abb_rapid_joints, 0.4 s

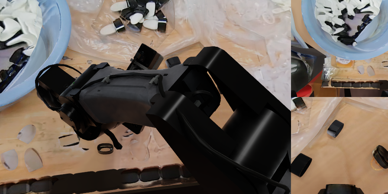R joints 45 120 74 -44 52 88, 343 -63 36, 54 -56 -62, -69 -72 5, 31. L joints 13 77 98 -85 6 11, 274 282 310, 44 2 -90, 3 -100 -1, 92. Camera 2 3 699, 45 -9 -89, -11 -99 4
T_ROB_R: MoveAbsJ [45.4,120.4,73.9,-44.4,52.1,88.4], vmax, fine, tool0;
T_ROB_R: g_MoveTo 31.4;
T_ROB_L: MoveAbsJ [13.3,77.4,98.4,-84.7,5.6,10.9], vmax, fine, tool0;
T_ROB_L: g_MoveTo 92.0;

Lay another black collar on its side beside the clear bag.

T_ROB_R: MoveAbsJ [23.3,88.4,54.0,-40.2,11.1,40.2], vmax, fine, tool0;
T_ROB_R: g_MoveTo 19.7;
